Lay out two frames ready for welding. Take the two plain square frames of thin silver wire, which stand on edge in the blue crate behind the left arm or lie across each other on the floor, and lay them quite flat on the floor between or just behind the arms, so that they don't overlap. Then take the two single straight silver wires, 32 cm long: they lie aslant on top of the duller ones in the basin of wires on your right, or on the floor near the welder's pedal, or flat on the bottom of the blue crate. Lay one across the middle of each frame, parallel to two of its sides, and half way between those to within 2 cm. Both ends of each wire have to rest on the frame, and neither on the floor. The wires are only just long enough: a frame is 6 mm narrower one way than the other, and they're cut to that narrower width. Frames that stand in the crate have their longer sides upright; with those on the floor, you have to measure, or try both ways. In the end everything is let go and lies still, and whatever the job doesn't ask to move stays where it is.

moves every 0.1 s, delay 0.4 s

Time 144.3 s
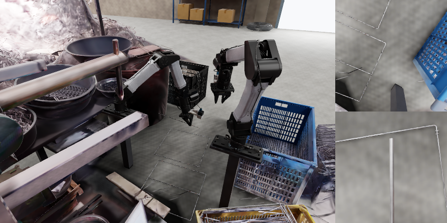C532 R538702531528594481449498414004 L565631482499598519600501503031

R507511511500493499498
R505509510500494500498
R506510510500494499498
R507510511501494499498
R506510510501495499498
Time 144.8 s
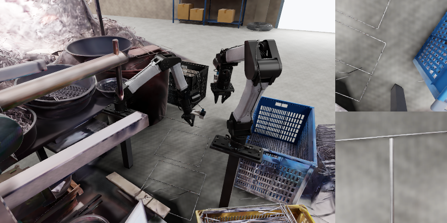C532 R541704534529594484456498410004 L565631482499598519600501503031

R505507509501496500498
R504505508500497500498
R503504507
R502505506
R500505505
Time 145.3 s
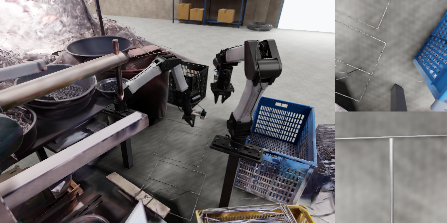C532 R542706535530594485459498409004 L565631482499598519600501503031

R500505503
R499502502
hold
hold
hold
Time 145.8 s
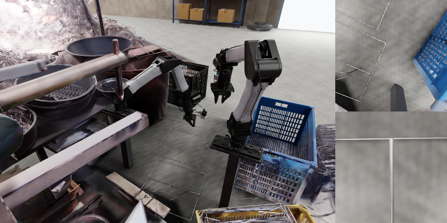C532 R543707537531594486461499408004 L565631482499598519600501503031

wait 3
R500505499
R501509499
R503521499
R504530498
R506537497500500499498
R507539497
R510538497501500497498
R513536498502500496498
